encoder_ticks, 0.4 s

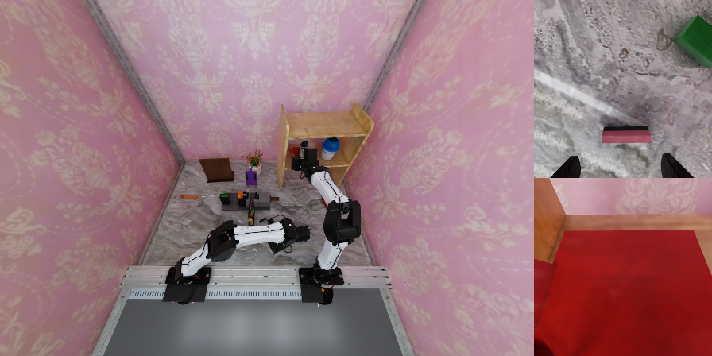R joints 7 103 86 -16 1 2, 534 -240 237, 83 8 -55, 9 -100 -1, 76. L joints -75 136 115 -74 -10 -106, 138 -115 43, 14 11 -98, 49 -87 -2, 64. Camera -111 -54 898, 62 0 -79, 0 -100 0
2131,3214,3031,1865,2065,2073,76,1191,3595,3359,1211,1931,847,64

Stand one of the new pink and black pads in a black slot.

2131,3219,3033,1855,2063,2068,65,1208,3604,3305,1280,1931,852,60
